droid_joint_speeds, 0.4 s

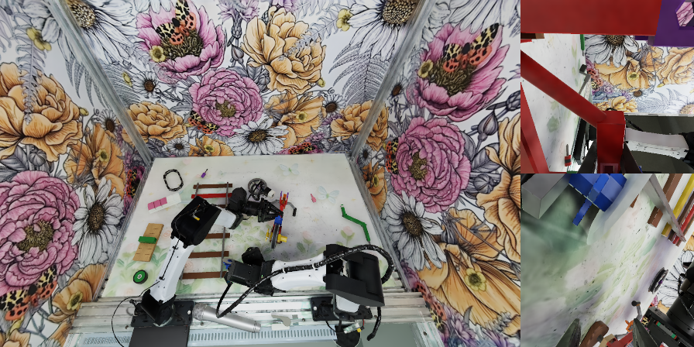R joints 77 97 46 -14 39 -48, 182 0 51, 69 16 -70, 61 38 69, 43. L joints -35 140 75 66 71 -91, 323 -116 102, -27 -96 0, 0 0 100, 16. Camera -98 -26 885, 63 -1 -77, -3 -100 0

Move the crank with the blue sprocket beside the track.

[0.07, -0.18, 0.10, -0.29, 0.01, 0.11, 0.54, 0.00, 0.00, 0.00, 0.00, 0.00, 0.00, 1.00]
